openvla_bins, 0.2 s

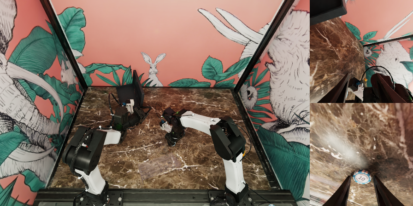R 104 229 930, -10 68 72, 75 -43 50, 51. L -39 45 894, 74 -39 56, 31 -54 -78, 57. Camera 878, 2 -63 -77

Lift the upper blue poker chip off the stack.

128 128 128 128 128 128 138 129 133 124 116 150 125 159
